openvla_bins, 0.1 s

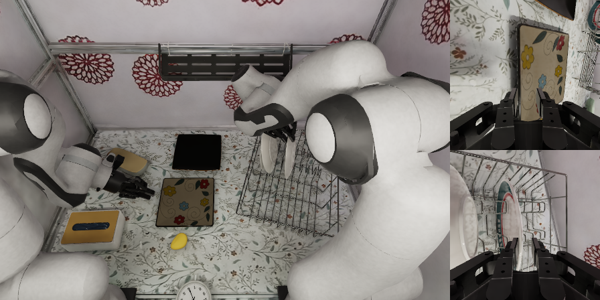R 232 -44 950, 58 55 61, 78 -16 -60, 19. L -284 162 953, 74 43 51, 67 -48 -56, 26. Camera 903, 0 -64 -77

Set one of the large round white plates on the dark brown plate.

128 129 128 127 129 127 6 128 128 128 128 128 128 77
